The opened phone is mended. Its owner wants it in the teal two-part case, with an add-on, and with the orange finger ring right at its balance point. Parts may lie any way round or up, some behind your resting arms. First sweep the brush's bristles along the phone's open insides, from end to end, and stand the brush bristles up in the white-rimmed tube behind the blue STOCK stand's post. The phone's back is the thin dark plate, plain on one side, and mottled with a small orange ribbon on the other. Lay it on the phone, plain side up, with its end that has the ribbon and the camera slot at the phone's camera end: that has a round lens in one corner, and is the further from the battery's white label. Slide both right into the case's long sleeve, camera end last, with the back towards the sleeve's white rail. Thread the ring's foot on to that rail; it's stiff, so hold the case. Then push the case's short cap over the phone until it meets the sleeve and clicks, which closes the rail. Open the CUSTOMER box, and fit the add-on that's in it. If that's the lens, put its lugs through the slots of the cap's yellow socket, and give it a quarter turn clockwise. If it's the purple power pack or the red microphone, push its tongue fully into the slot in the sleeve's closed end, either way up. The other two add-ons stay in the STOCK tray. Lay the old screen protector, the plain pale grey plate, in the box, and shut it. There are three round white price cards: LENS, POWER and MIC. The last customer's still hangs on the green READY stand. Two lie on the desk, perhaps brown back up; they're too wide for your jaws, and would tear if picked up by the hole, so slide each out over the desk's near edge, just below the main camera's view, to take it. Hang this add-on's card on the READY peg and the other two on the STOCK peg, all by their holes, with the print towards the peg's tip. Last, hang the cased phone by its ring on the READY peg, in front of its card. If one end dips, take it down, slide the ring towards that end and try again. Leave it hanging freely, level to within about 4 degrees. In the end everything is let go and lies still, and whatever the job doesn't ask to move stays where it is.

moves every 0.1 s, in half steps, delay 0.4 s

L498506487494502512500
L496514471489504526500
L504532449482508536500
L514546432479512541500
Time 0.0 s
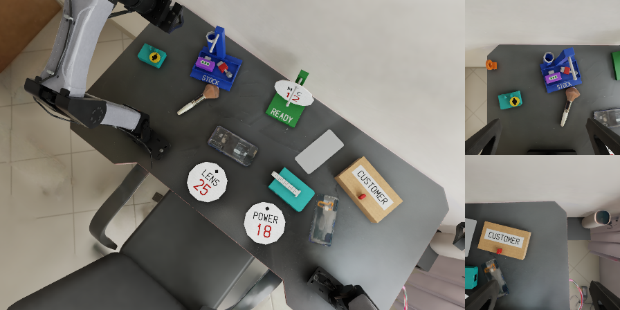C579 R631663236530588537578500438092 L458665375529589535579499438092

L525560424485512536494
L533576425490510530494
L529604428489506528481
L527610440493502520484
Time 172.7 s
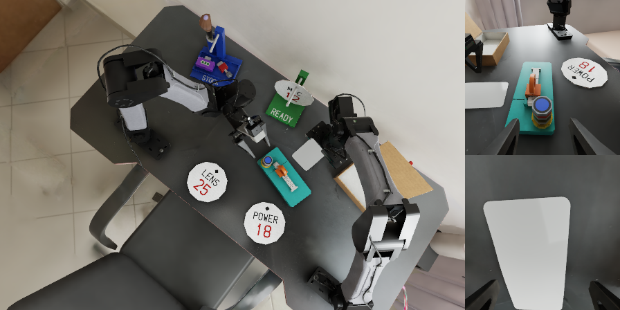C579 R571735301498600502562502422092 L521718296558534426421500439054

R488504497494496499500
R474506492490494500500
R471510502492492499500
R473524510492492499500
R482530506492496499500
R494534499492498499500
R499540488487500500500
R499540488487500500500
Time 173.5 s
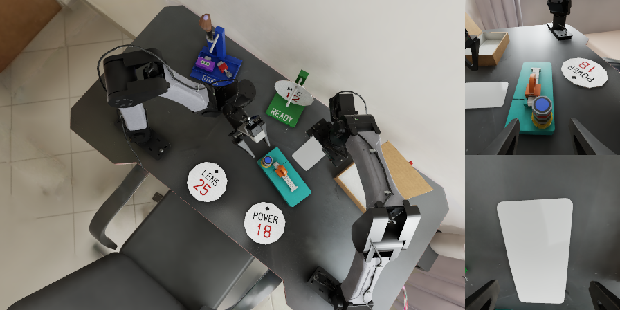C579 R570730303499600505563504423092 L521718296558534426421500438054

R496540488487498500500
R494540489489498498500
R494540492489498498500
R497538492490500500500
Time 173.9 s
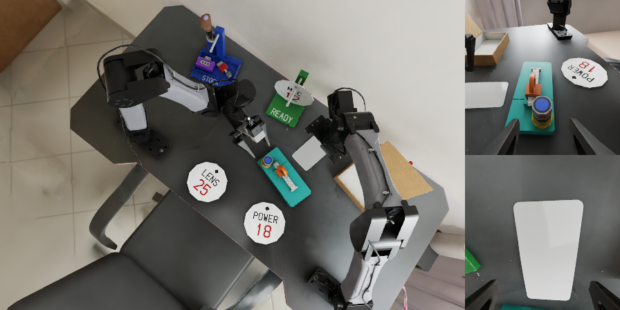C579 R569730304499600505564505423092 L521718296558534426421500438054

R498528494492500499500
R498512497
hold
R498496501
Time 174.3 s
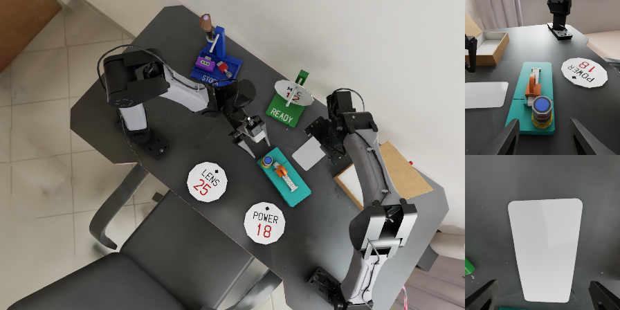C579 R569733303499600502564502423092 L521718296558534426421500438054

hold
hold
hold
R495516504503498500500
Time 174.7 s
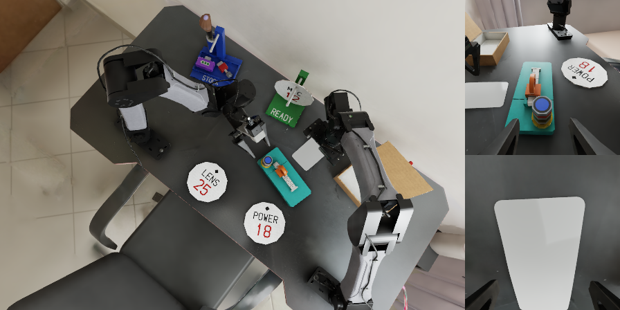C579 R569735303499600500564500423092 L521718296558534426421500438054

R490534507506496501500
R491538504
R492538503
R496526505503498500500
R498520507
R498514504
R500510503
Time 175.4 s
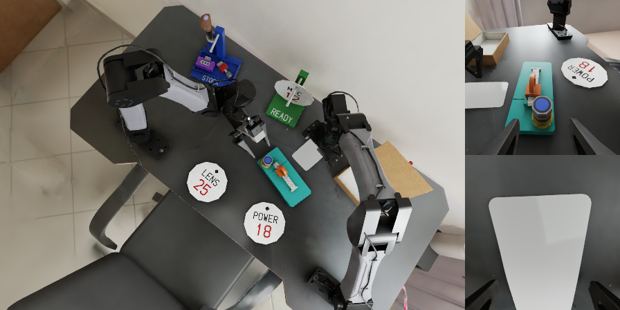C579 R568738302499600500564500423092 L521718296558534426421500438054

R500510503
R500510503
R500510503
R500510503
R500510503
R498508501
R498506501
R498506501
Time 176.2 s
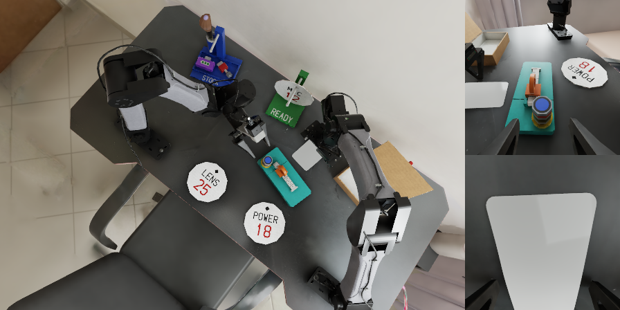C579 R568739302499600500564501423092 L521718296558534426421500438055

R498504501498500501464
R499504498498500501464
R498504501498500501480
R498504504500500503485
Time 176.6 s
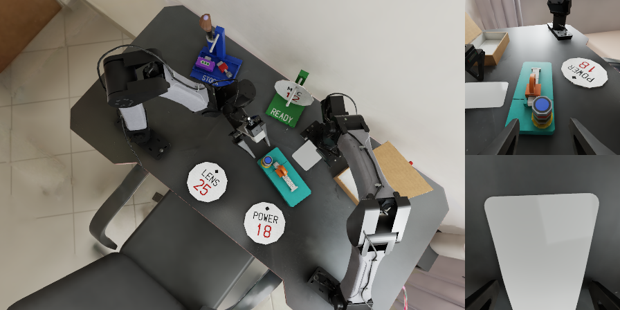C579 R568739302500600500565501424092 L521718296558534426421500438055

R497504502500500503485
R497504502500500503485
R498504501
R498504501
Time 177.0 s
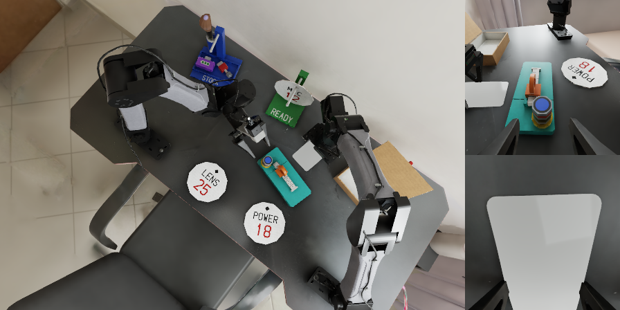C579 R569739302500600500565500424071 L521718296558534426421500438055

R498504501
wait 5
R499474498
R501446494
R500434500503500500490
R500426500
R502444493
R502462486494500499490
R503476480493500500490
R502476483
R502476486
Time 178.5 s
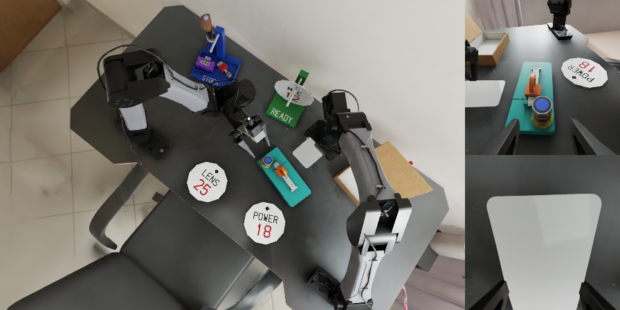C579 R568734305499600503565503424071 L521718296558534426421500438055

R502476486
R504456462492488499490
R503436435486476498490
R516400415489458498490
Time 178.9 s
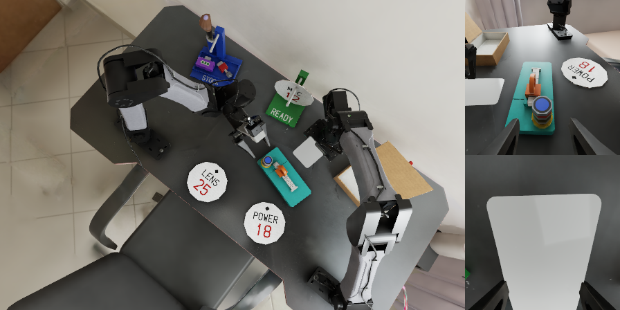C579 R568734304499600502565502424071 L521718296558534426421500438055

R525366404496446498490
R540350394504428499490
R552356390508416501490
R578402394512404499490
R591444404514396495490
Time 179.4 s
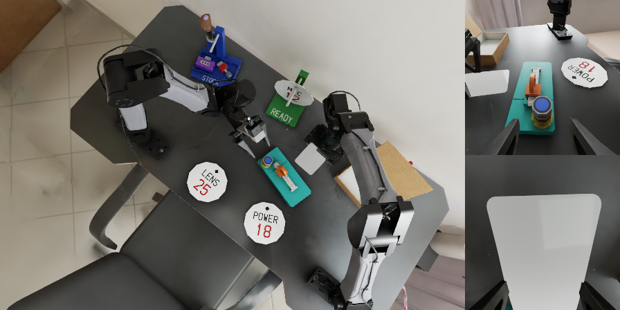C579 R568731297499600495574497433071 L521718296558534426421500438055

R603490415512388493490
R608512434515384494490
R611532454514384495490
R609544468512386496490
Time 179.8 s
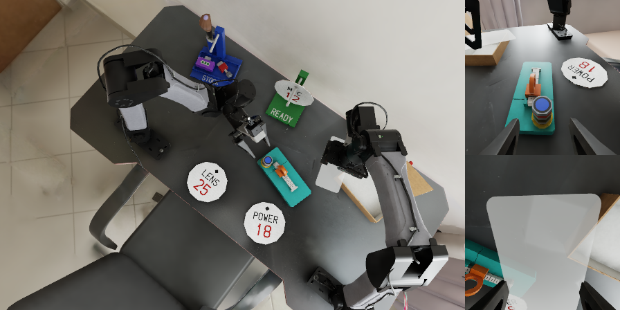C579 R578714280499600497596501472071 L521718296558534426421500438055

R586534488512402496490
R565524496509420496490
R545508506509436496490
R535506503505450496490
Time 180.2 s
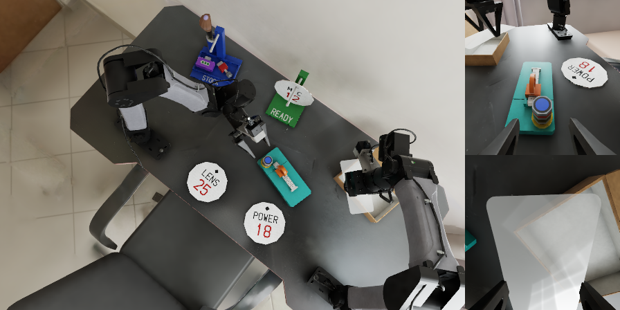C579 R594721268498600495599503516071 L521718296558534426421500438055

R520494500502466496490
R509482498504480495490
R503478500504490495490
R503478500505496496490
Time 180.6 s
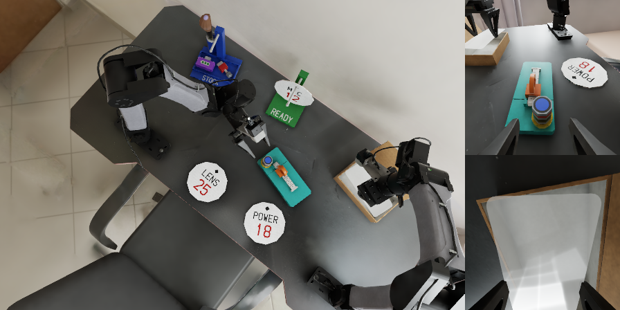C579 R603725267498600498586502552071 L521718296558534426421500438055

R506478501505498496490
R506478501505500496490
R506478501504500495490
R506478501504500495490
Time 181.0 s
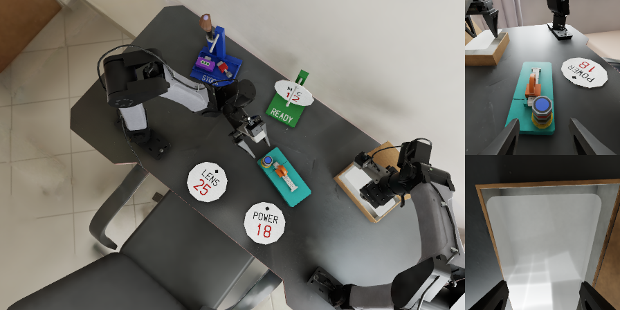C579 R604726267498600498579503561071 L521718296558534426421500438055

R506478501505500496490
R504480499
R503480500
R500482500
R499488498
R499496496
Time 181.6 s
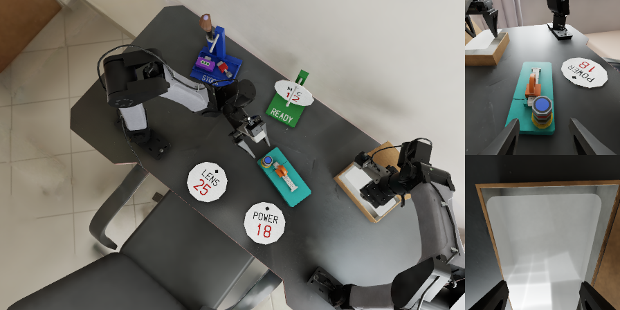C579 R605726267498600498579502561071 L521718296558534426421500438055

R499502496
hold
hold
hold
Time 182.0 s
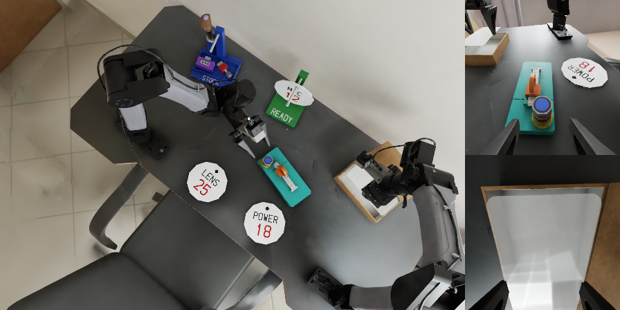C579 R605723268500600501579500561071 L521718296558534426421500438055

R501522502
R504544505502502499490
R504558505
R504572505
R502574503497502500490
R503576500496500501490
R502566499494500502490
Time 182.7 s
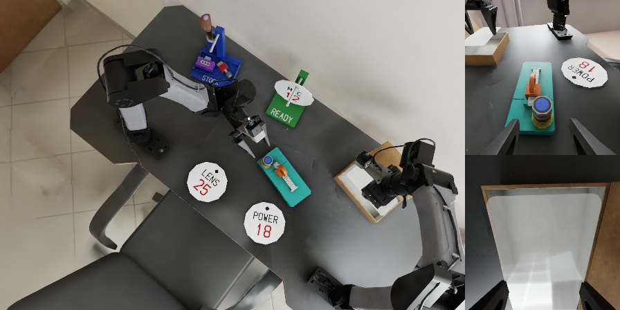C579 R605725267500600501579500561071 L521718296558534426421500438055

R500554497494500502490
R503542500
R502538499
R500538497
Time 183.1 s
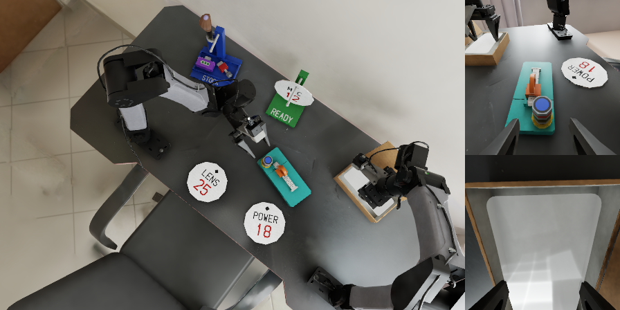C579 R605730267500600501579499561071 L521718296558534426421500438055

R500538497
R501534494
R500520497
R502506499
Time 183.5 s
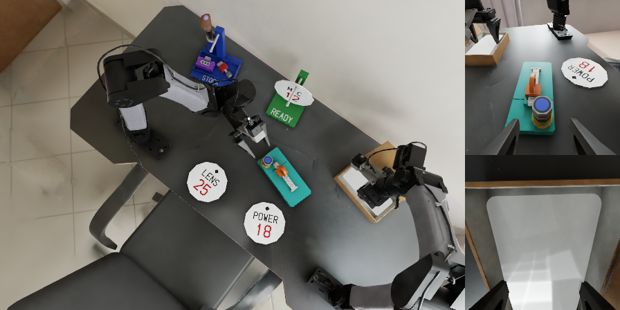C579 R605732268500600501579499562071 L521718296558534426421500438055

hold
hold
hold
hold
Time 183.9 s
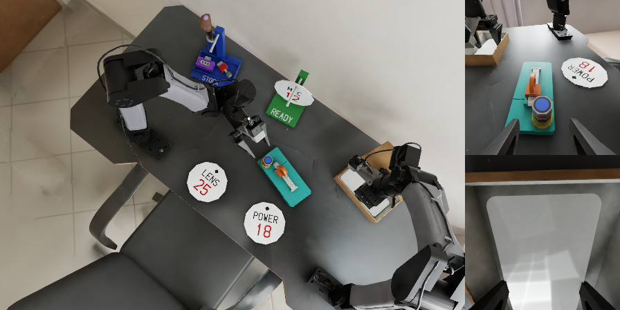C579 R605736267499600499579501562071 L521718296558534426421500438055

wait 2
R499500498500500500514
R499498498500500500509
R500498500500500500506
R499496498
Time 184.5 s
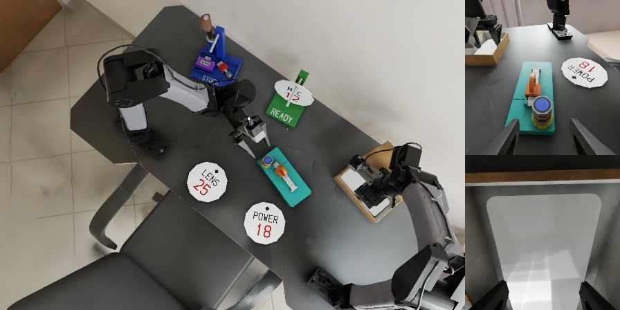C579 R605736267499600499579501561071 L521718296558534426421500438055

R497458492498500501500
R493420488497502502500
R495398486
R496382491
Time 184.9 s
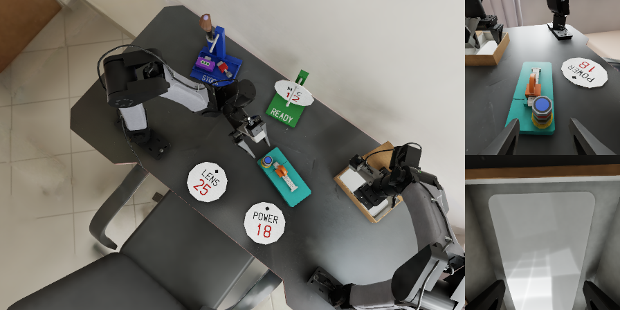C579 R605736267500600499579501561080 L521718296558534426421500438055

R500382490503502498500
R503390488502500496500
R514380485506500491500
R524366485509500486500
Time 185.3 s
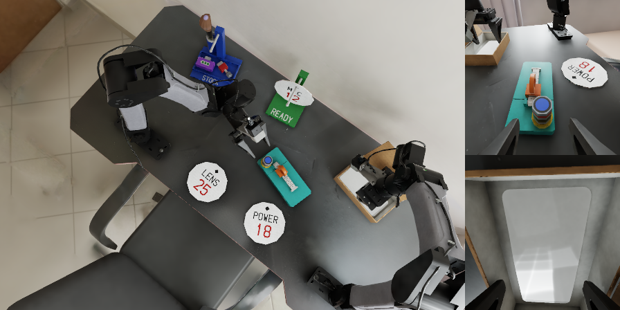C579 R605728267499600497579502561079 L521718296558534426421500438055

R545346493519500478500
R558336501524500472500
R586352518535500463481
R603372530542500456481
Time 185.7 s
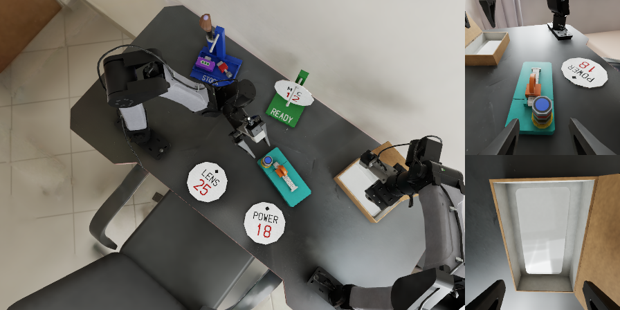C579 R607714267502600499579499561079 L521718296558534426421500438055

R586436521532498463480
R567480522529496468489
R540510523522496479494
R527522520515496486500
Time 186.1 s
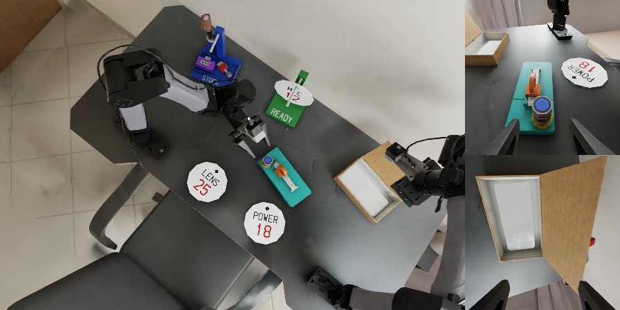C579 R617696269514598511579482559066 L521718296558534426421500438055

R525518526513498490500
R522520526510498493500
R517510522508500494500
R513504520508500494500
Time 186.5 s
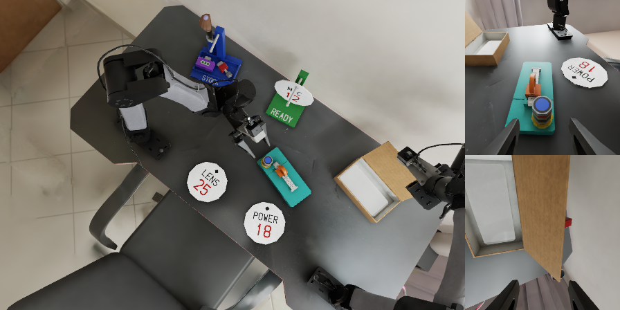C579 R625699269523596517576472559051 L521718296558534426421500438055

R512498519506500495500
R510498517506500495500
R509498516506500495500
R509498516506500495500
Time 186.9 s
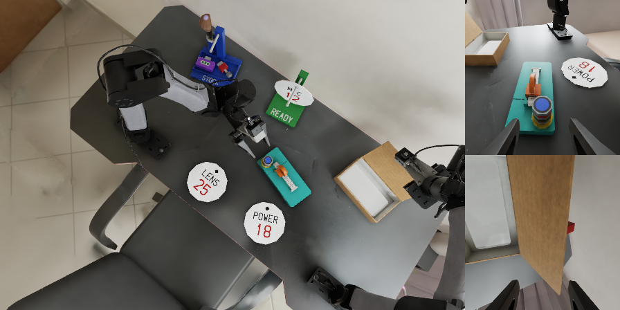C579 R626702270524595518575470559051 L521718296558534426421500438055

R508498511
R506500508
R504500505
hold
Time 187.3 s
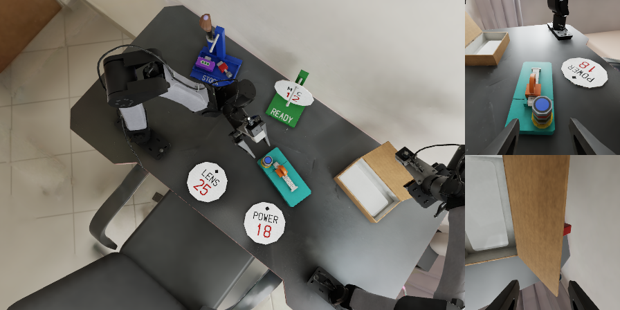C579 R627702271525595520574468559051 L521718296558534426421500438055

hold
hold
hold
R505512504
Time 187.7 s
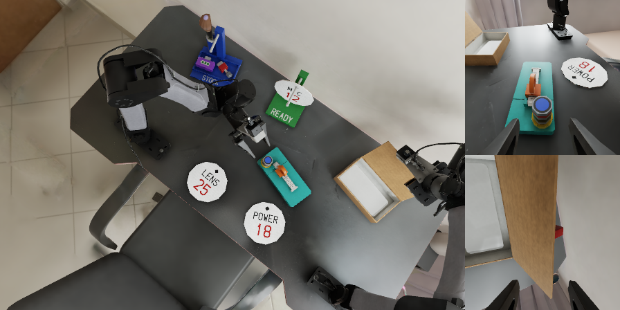C579 R628702272526594521574466558051 L521718296558534426421500438055

R514524509502502499500
R514534512
R512538513
R511534514
R511532514503498500500
R480512490504500499500
R448494467
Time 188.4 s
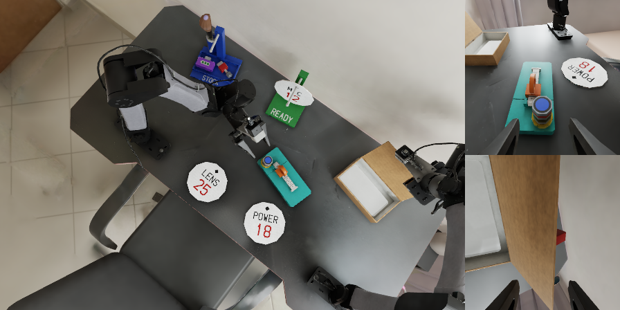C579 R629706272526594521574467558051 L521718296558534426421500438055

R416484438500500503500
R405462427499500506500
R396468428495500516500
R391488425487502530500
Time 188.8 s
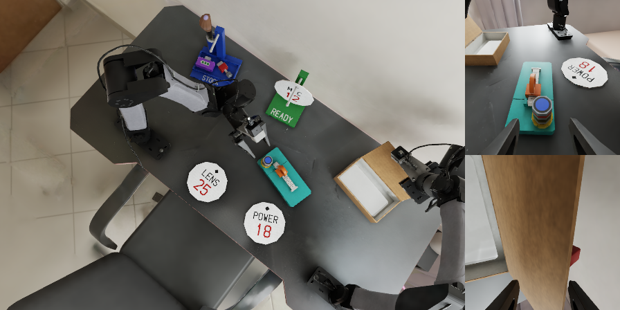C579 R629713272526595519575468559051 L521718296558534426421500438055

R395516427479502538500
R396534428474504545500
R411550442475504544500
R422562453477504540500
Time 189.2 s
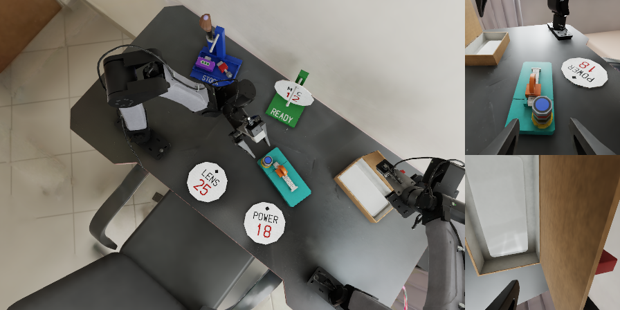C579 R616711262523596517574471561051 L521718296558534426421500438055

R440576470484502532500
R452584483490502523500
R467562490495502514500
R479536496499502508500
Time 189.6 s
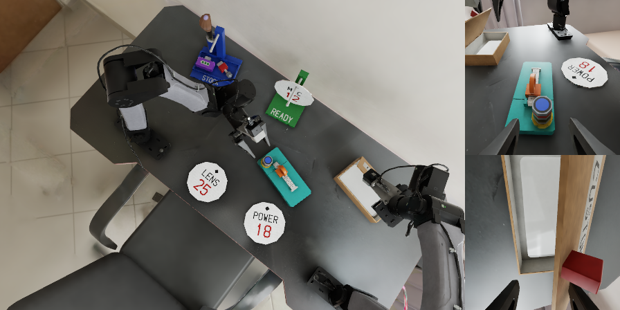C579 R606718255508599507578489562051 L521718296558534426421500438055

R490512500501502504500
R495510494500502503500
R495510494
R494510495
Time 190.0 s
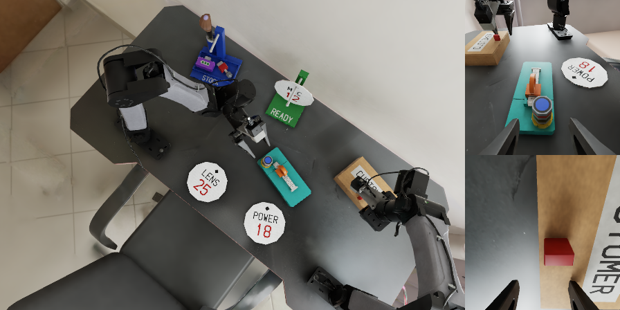C579 R602729251501600500578499562051 L521718296558534426421500438055

R492510496
R492510496
R492510496
R492510496
R492510496
R492510496
R492510496 L492502503506490511500
R492510496 L486504508508482521500
R492510496 L484478522511474524500
R492510496 L484446535512470523500
R492510496 L484430555514468525500
R492510496 L486426571515468526500
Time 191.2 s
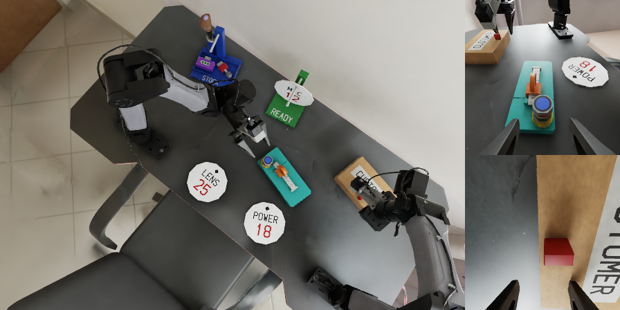C579 R602729251501600500578499562050 L521719297559537428423498436055

R489476488498502504500 L496444604516466531500
R486440481495502504500 L500464620517466535500
R490422490500502503500 L510480630517468532491
R494408499504502502500 L517488632517470530491
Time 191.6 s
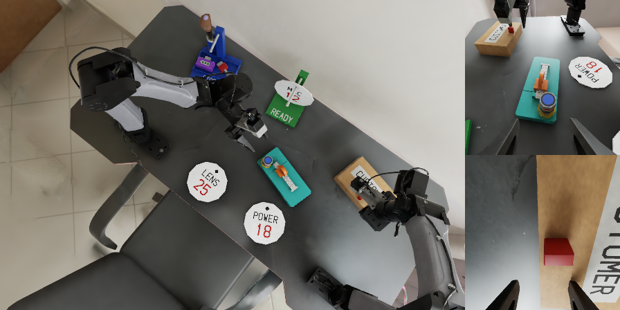C579 R602729251501600500578499562050 L520710301564545438431498428055

R493434498 L523508623514474529489
R489466488498502504500 L525516616514476525494
R486482481494502505500 L524520595513482520493
R487482482496502505500 L521520582510484517500
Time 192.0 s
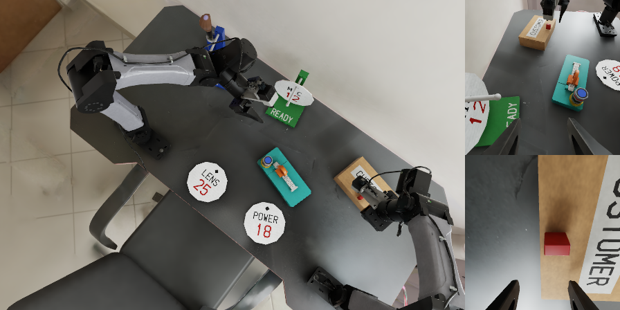C579 R603725251501600499578499562050 L524699322570555455447499415049

R486482485496502505500 L521516564508488514495
R486482485 L521512557506490511500
R486482485 L508504531502494506500
R486482485 L498498507500500503500
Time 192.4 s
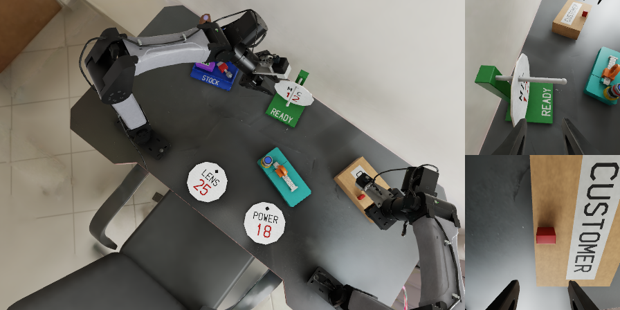C579 R603721252502600501578498562050 L530699340570564468458500409038

R489482488 L492498496
R491482494 L494498495
R493484500 L495496496
R495488504 L495496496
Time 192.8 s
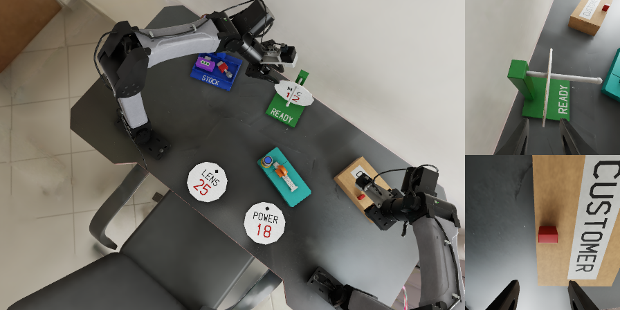C579 R603721251501600500578499562050 L534700348569567473463500407034

R498496504 L495496496
L495496496
L496496498
L498494497
